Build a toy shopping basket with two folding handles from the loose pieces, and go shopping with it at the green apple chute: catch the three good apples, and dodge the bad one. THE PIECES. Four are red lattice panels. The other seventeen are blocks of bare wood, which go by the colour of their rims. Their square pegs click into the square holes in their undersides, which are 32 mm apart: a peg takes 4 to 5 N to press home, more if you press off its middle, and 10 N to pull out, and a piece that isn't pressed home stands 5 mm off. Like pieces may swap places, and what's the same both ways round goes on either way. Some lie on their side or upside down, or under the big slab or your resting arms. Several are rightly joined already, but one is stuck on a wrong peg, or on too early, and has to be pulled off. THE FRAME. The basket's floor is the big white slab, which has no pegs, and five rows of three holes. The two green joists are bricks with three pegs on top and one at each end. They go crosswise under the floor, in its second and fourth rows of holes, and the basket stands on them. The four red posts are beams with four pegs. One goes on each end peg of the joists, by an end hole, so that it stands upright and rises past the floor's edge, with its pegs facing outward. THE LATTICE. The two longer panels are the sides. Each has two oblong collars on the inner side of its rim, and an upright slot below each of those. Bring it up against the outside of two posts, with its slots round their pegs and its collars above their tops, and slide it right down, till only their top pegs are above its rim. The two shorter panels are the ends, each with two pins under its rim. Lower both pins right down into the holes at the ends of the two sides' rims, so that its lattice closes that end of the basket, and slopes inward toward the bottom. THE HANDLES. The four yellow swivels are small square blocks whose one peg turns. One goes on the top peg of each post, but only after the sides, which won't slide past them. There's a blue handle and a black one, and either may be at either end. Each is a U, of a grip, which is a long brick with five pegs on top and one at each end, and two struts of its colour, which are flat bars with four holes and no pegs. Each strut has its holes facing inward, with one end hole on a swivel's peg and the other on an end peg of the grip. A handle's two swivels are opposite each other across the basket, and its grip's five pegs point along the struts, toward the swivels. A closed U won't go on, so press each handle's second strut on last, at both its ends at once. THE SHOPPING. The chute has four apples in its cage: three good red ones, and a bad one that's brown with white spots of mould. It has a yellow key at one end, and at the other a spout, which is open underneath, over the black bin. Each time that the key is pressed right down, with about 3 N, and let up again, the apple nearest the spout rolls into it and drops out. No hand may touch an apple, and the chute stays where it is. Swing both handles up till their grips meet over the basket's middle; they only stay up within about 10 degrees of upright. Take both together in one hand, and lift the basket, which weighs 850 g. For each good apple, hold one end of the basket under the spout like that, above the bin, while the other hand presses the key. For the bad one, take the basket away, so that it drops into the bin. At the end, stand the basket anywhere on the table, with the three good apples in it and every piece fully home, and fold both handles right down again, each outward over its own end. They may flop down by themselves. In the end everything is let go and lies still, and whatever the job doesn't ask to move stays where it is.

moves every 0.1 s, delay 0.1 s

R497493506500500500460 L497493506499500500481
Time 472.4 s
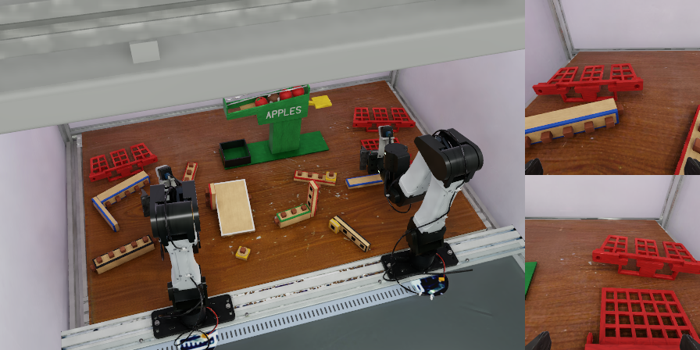C548 R594767524494525597600494508091 L433763480452519586588508548091

R494486512500499499460 L495486512499500500481
R486472522500498498460 L492472522495502501489
R479459529500496497460 L490462529492504503500
R473460526498494494460 L493470524487506504500
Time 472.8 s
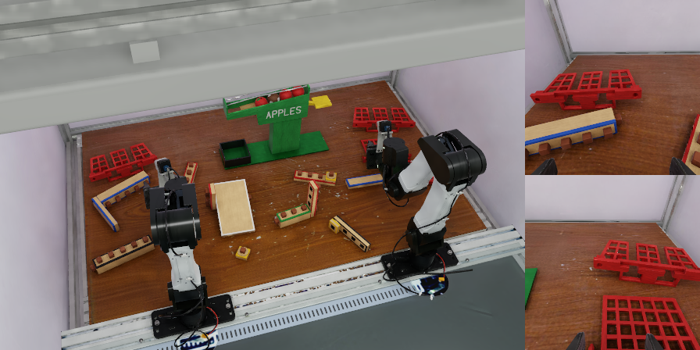C548 R592762529494525597599494508033 L432757485452519586588508547072

R472468519495493491477 L498487515481508505500
R472478513493492489495 L502502508477509505500
R471480509492492488500 L504504504477510505500
R470475506493491487500 L505498503481510506500
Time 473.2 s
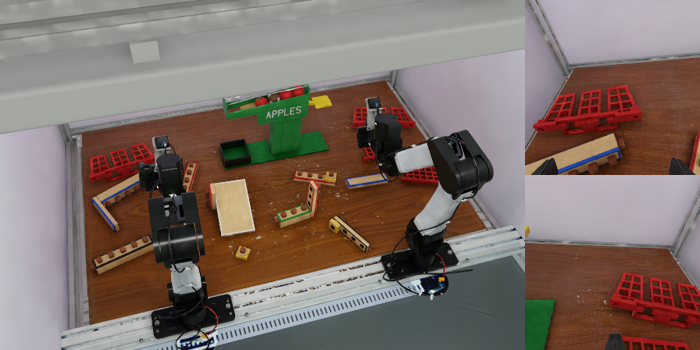C548 R583750536488526596598488515000 L431750491457528586590518540072

R468470505495490487500 L505494501483511506500
R468469502496489486500 L506494500484511507500
R467471499496489486500 L507494499485512507500
R467473496496489486500 L508493498486512507500
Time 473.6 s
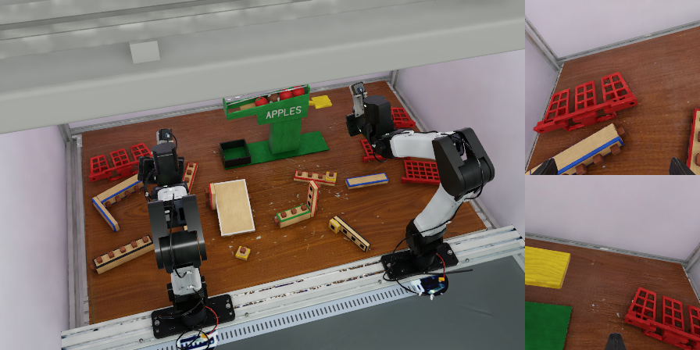C548 R572741539482532593594479526000 L432749492463540584592529527072

R466474493496488485500 L509493497486513507500
R466475491496487484500 L509492496486514507500
R471481491496489485500 L508491496488513506500
R470485489496488484500 L509492495488514506500
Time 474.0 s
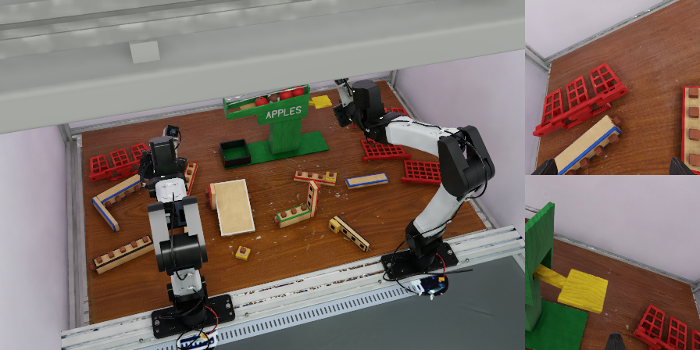C548 R561731537474536589587468538000 L435749491470551581592538510072

R468488487495487482500 L511493494487516506500
R473491488496489484500 L510493494490514505500
R472488485497488484500 L512493493490515505500
R472489482497487483500 L514495491489517505500
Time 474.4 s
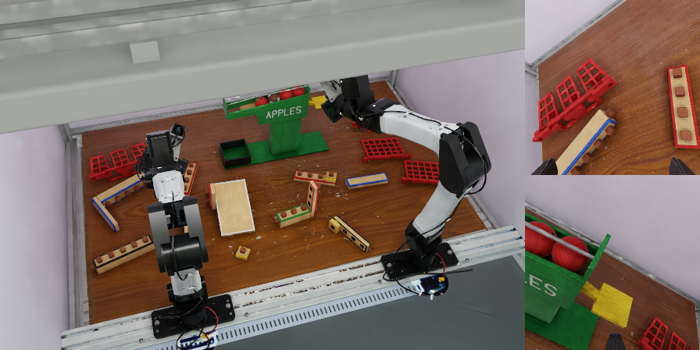C548 R550725534468543584576459550000 L437749490478560577590542493072

R478491486498489486500 L512493493491515505500
R476491483499488485500 L513493492491517505500
R475493480498486483500 L515495490490519504500
R478494484499489486500 L512495492492515503500
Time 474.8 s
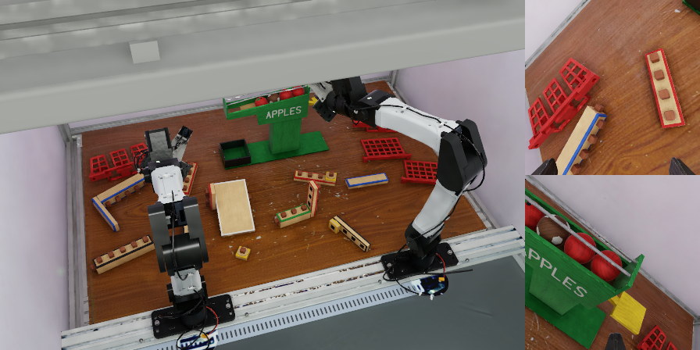C548 R542722528463549579563451560000 L441750487486567573586545475072

R477493481499487486500 L514496491492517503500
R478496477499486484500 L516499490490519503500
R473495472500483482500 L519500488489523502500
R470496468500482481500 L521501487488525502500
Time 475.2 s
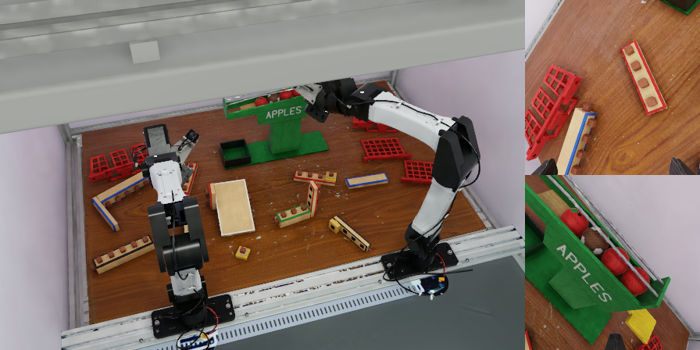C548 R533720522459556572546444569000 L444749484495573568578545457072

R474499467500482480500 L523504485488526501500
R477502468500482479500 L524505483489527500500
R481505467501482479500 L526505483490528498500
R483507466501482479500 L526505483491528497500
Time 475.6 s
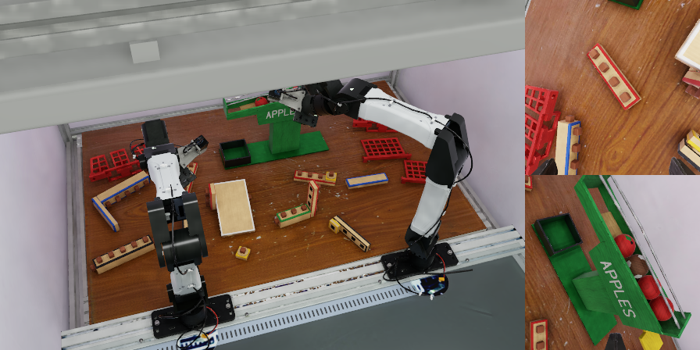C548 R523718511455563563522439576000 L450750481508580559565541435072

R486509465501481479500 L527505484492529496500
R487510465502481480500 L528505483493529495500
R489512465502481480500 L528507484495529494500
R491514465502481480500 L528508485496528492500
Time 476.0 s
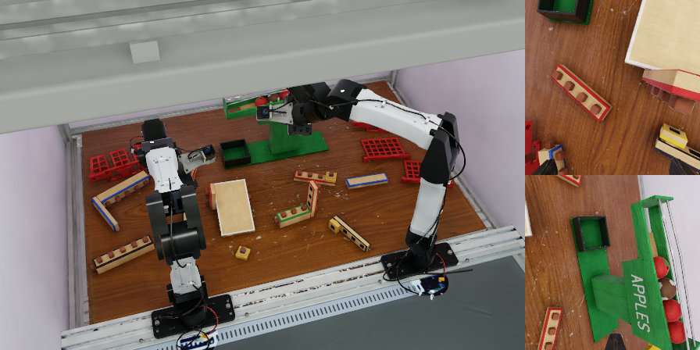C548 R516721500455571554494437578000 L456753476524585548546534418072

R493515465502481480500 L526510488498524492500
R495517466502481480500 L524510491500521491500
R499520466502481480500 L521510493502516492500
R501522466503481480500 L520514493501513492500
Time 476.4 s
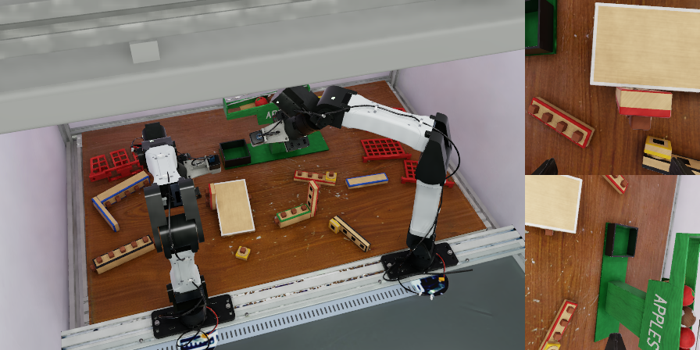C548 R512726488458578546468440573000 L461757474537584539528531409072

R506526466502482480500 L516511494501509493500
R510531467502482479500 L511505498501505494500
R511528478501488482500 L508500499501503495500
R517531481501489482500 L507499498500502495500
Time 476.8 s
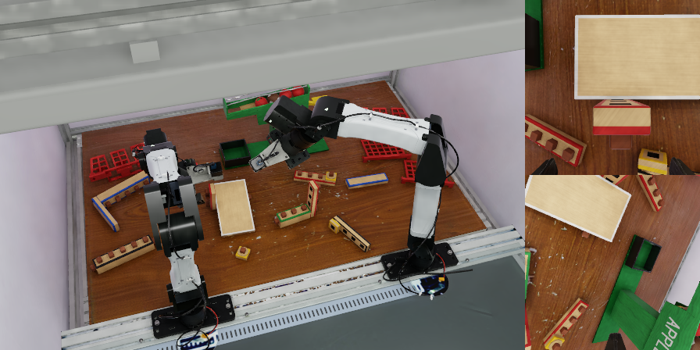C548 R512732476463584539446446564000 L463760473542583538522531408072

R520533482501490483500 L507500497499502495500
R522535481501490483500 L507500496499502495500
R526531481501490485500 L507500496499502495500
R527524485501492488500 L507501496499502495500
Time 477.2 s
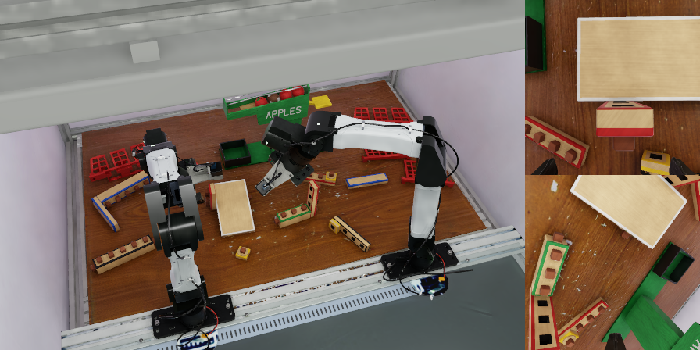C548 R517744470474590535432457559000 L464760473542582538522532408072

R527520488501493491500 L507501496498502496500
R518510493501495495500 L507501496498502496500
R515507495501496496500 L507501496498501496500
R513506496501497497500 L506501496498501496500
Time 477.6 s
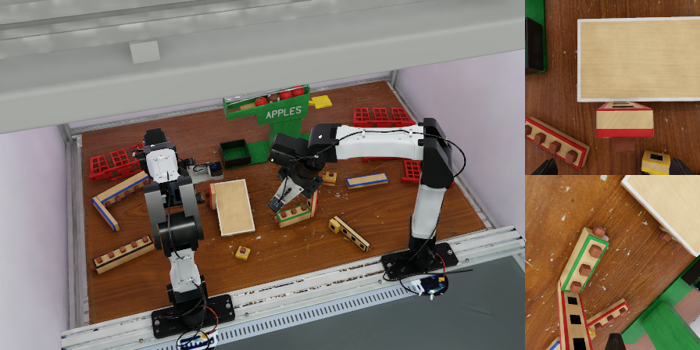C548 R524752467482593533424465555000 L464760473542582538521532408072

R514507495501497497500 L506501496498501496500
R513506495501497497500 L506501496498501496500
R510502496501498498500 L506501496498501496500
R509501497 L506501496498501496500
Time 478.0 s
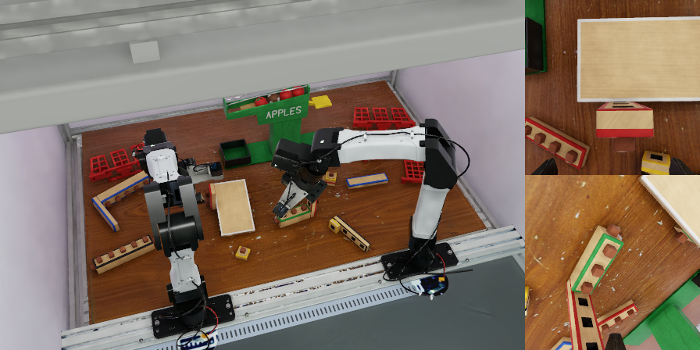C548 R527755466484593532423468555000 L464760473543582538521532408072

R509501497501498498500 L505501496498501496500
R510502497501498498500 L505501496498501497500
R510502497501498498500 L503501496498501497500
R511502497501498498500 L503500497
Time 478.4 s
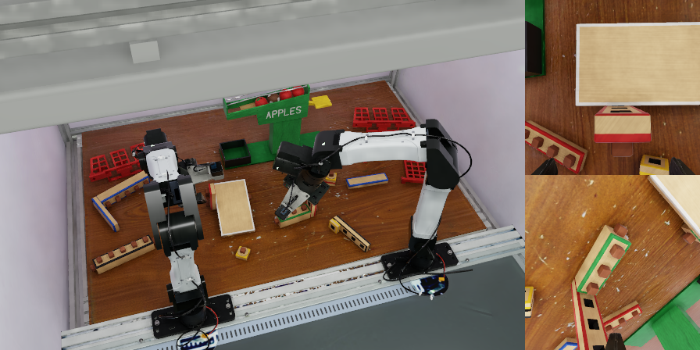C548 R529757465485593532422469554000 L465760473545581537521531407072

R508500498 L502500497
R506498498 L502500498
R504497499 L502499498
R505497498 L502499498
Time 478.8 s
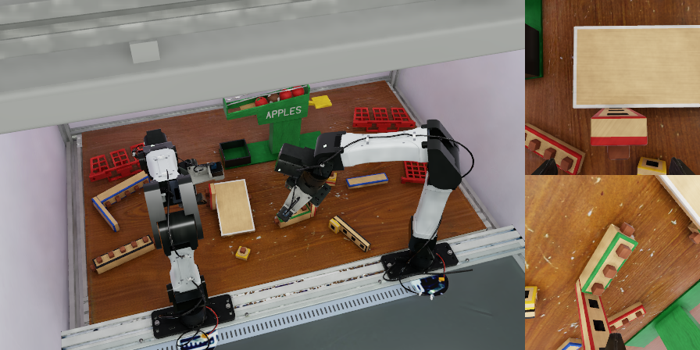C548 R530758465485594532422469554000 L465760473546581537521530407072

R505497498 L502499498
R505497498 L501499498
R505497499 L501499498
R505497499
R505497499
R505497499
R505497499
R505498499
R505499499
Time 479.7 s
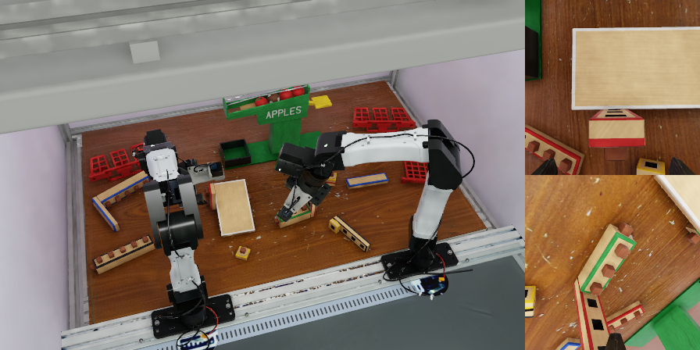C548 R530757465484593532422468553000 L465760472546581536521530407072

R505500499
R505501499
R504501499
R504501499
R504501499
R504501499
R504501499
R503501499
R503501499
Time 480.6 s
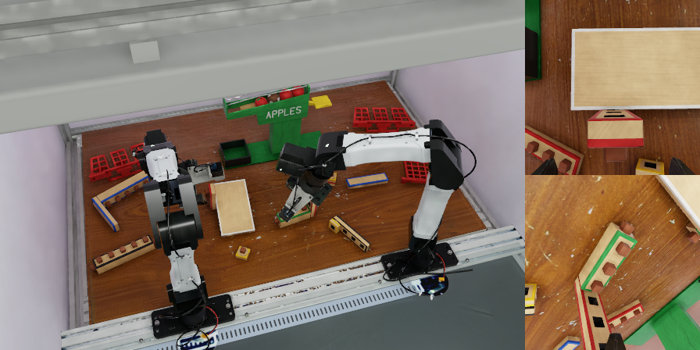C548 R530757465485593533421468553000 L466760472546581536521529407072

R502500499
hold
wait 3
L501504501501499502500
L502508502501499503500
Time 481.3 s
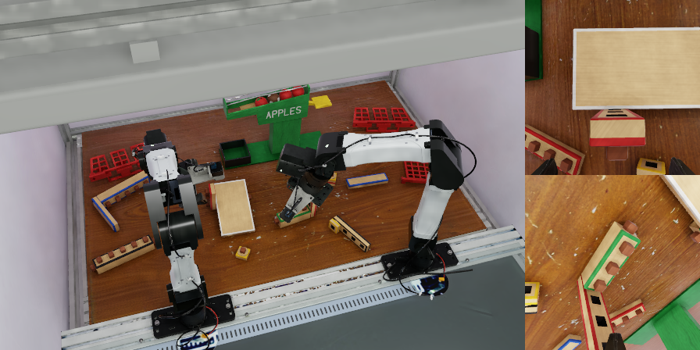C548 R531757465485593533421469553000 L465760472546581536521530407072

L505515503500499503500
L507521503500499504500
L509524505499499504500
L508524507499498503500
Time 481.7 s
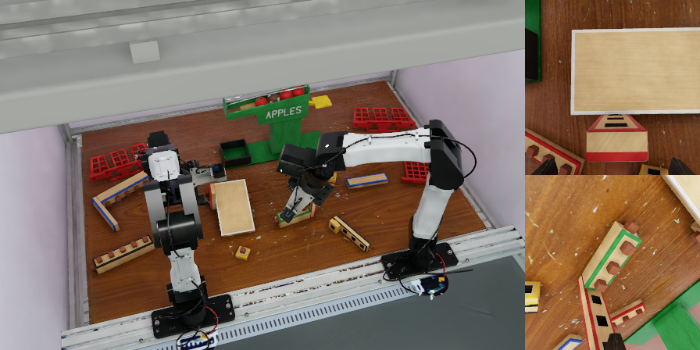C548 R531757465486593533421469553000 L467762473546581537521531407072

L504520507499498503500
L503519506499497503500
L502517504500498503500
L503517503499498503500
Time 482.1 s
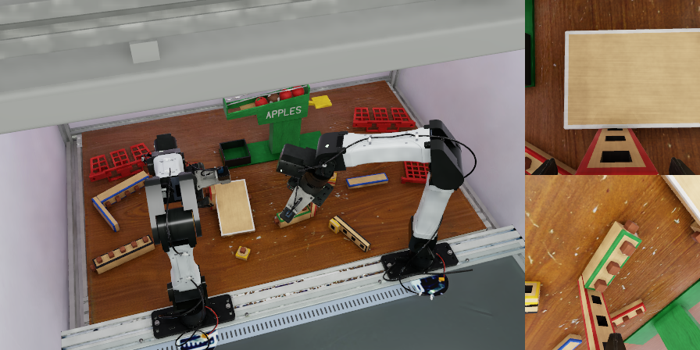C548 R531757465486593533421469553000 L469766475546581537521531407072

L502514502499498503500
L502514502499498503500
L502515501499498503500
L502515500498499503500
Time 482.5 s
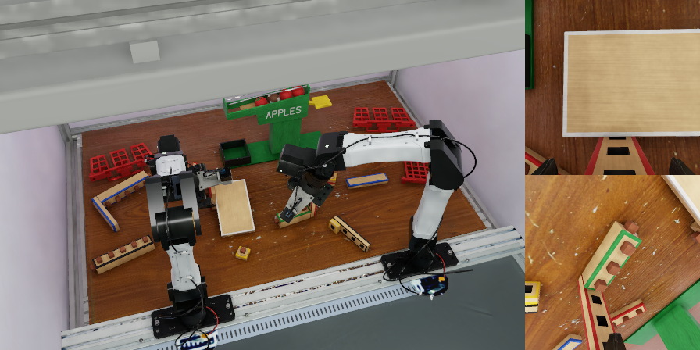C548 R531757465486593533421469553000 L470768476545581538521532408072

L502515500498499503500
L502514500499499503500
L501512500499499503500
L501511499498499502500
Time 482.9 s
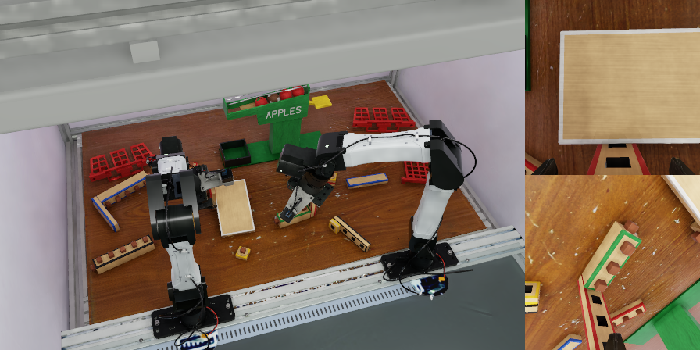C548 R531757465486593533421469553000 L471770477545581538521532407072

L500509498498498502500
L500508498499498502500
L500507498499499503500
L500507498499499503500
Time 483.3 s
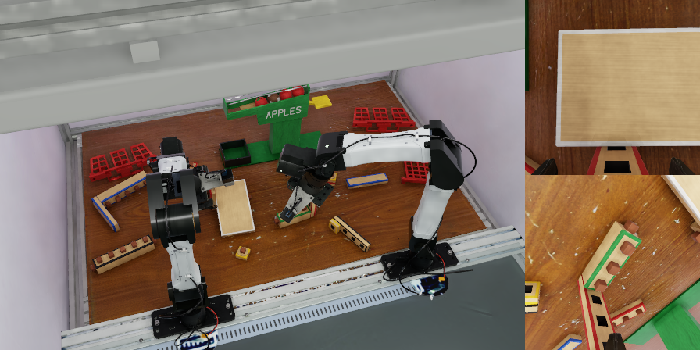C548 R531757465486593533421469553000 L471771477545581538521531407072

L500508497499499503500
L500508497499499503500
L500507497499499503500
L500507497498499503500
L500507497498499503500
L500507497498499503500
L500507497
L501507497
L500507497
L500506497
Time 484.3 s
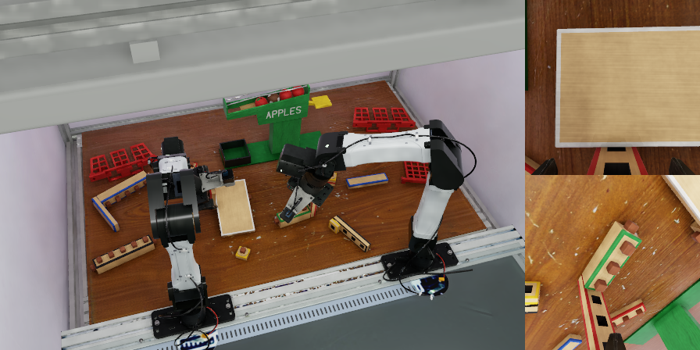C548 R531757465486593533421469553000 L471771477544581537521531407072

L500506497
L500506497
L500506497
L500506497
L500505498
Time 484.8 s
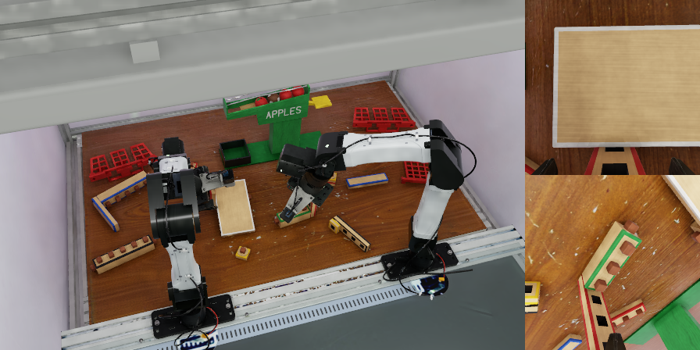C548 R531757465486593533421469553000 L471772477544582537521531407072

L499502500
hold
hold
hold
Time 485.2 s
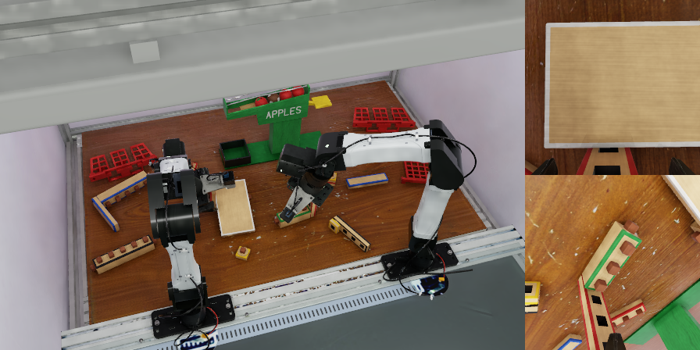C548 R531757465486593533421469553000 L471773476543583536521530407072

L500500501501500500460
L500500501501500500460
L500500500501500500460
L500500499500500500467
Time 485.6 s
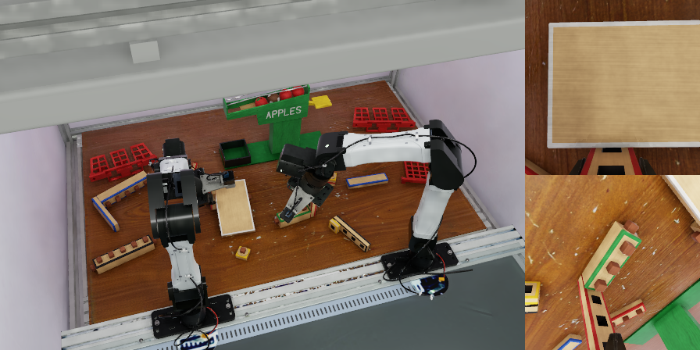C548 R531757465486593533421469553000 L471773477543582537521531407032

L501500498500500499470
L501500498500500499470
L501500498500500499470
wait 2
L501496498
L501491498
L501483498
L501474499
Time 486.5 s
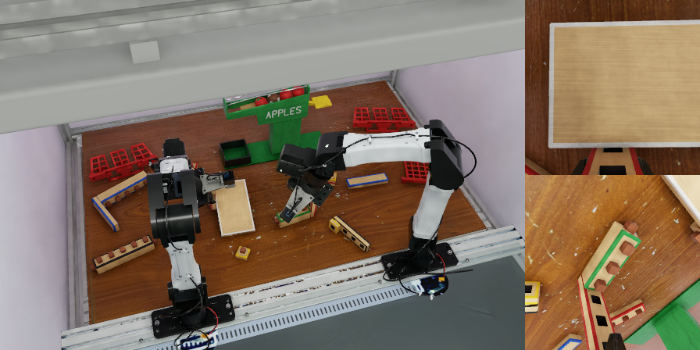C548 R531757465486593533421469553000 L471773477543582537521531407031

L500468501
L500462505
L500468506504500500490
L500476505504500500490
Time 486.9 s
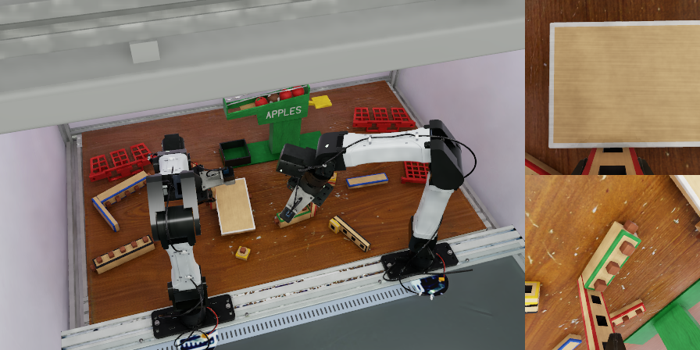C548 R531757465486593533421469553000 L471768476543583535522528406031

L500483504
L500484505503500500490
L500484506504501500490
L500483507505501500490
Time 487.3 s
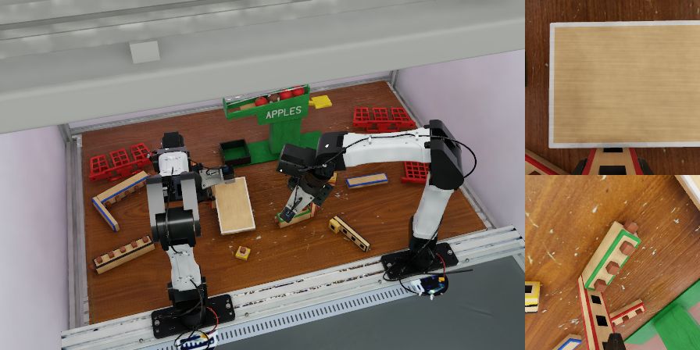C548 R531757465486593533421469553000 L471767475543584534522527406031

L500483508505501500490
L500483509505501500490
L500483509506501500490
L500483509506501500490
L500483509506501500490
L500483509506501500490
L500483509506501500490
L500483509506501500490
L500484508505501500490
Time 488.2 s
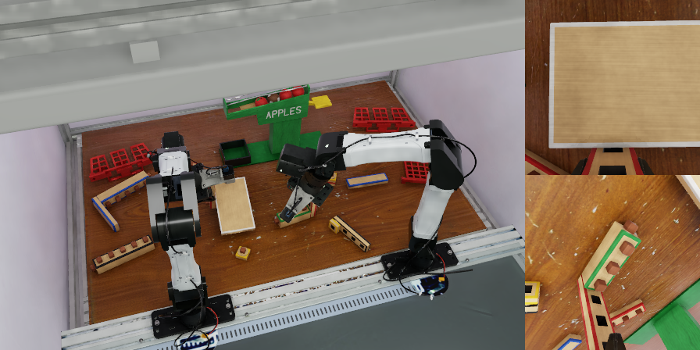C548 R531757465486593533421469553000 L471766475542584534522527406031

L500488505504501500490
L501494502
L501498500
hold
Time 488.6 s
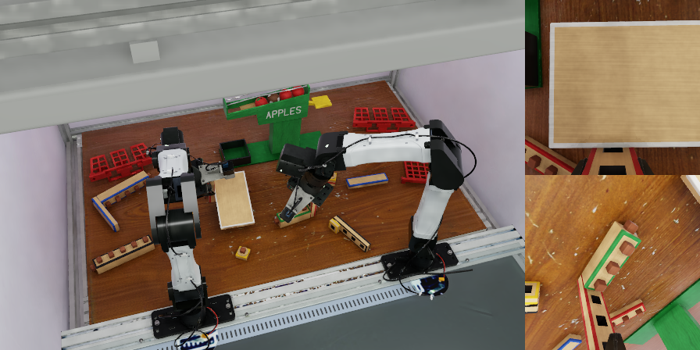C548 R531757465486593533421469553000 L471763477542583537521530407031

hold
hold
hold
hold
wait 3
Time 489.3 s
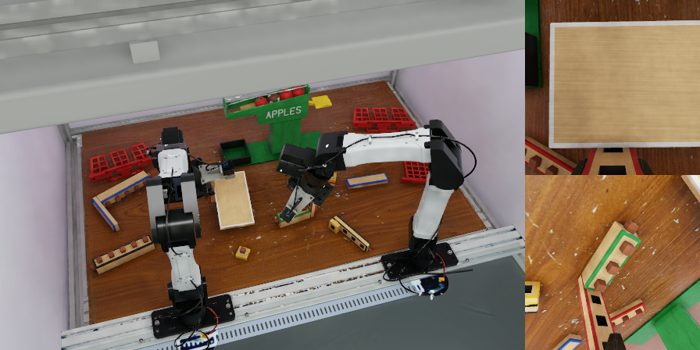C548 R531757465486593533421469553000 L471763477542583537521531407031

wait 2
L508499501498499498490
L514498501496497497490
L523496502492495496490
L530496502489493495490
L536497501485490495490
L539502500482487496490
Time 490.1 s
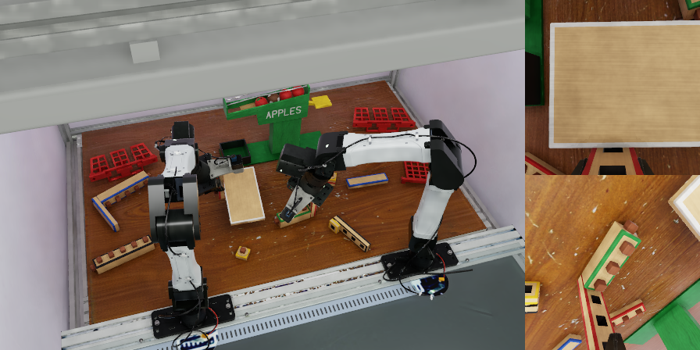C548 R531757465486593533421469553000 L479759478546582534523526406031

L531508498482487498490
L529514498482486499490
L526518499484486501490
L524519500486487502490
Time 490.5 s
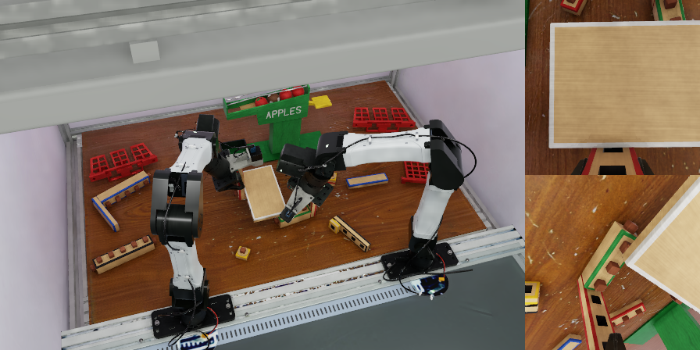C548 R531757465486593533421469553000 L492758477548584525530512405031

L520520501489489502490
L514520505493490503490
L511519508495491503490
L506516509498493503490
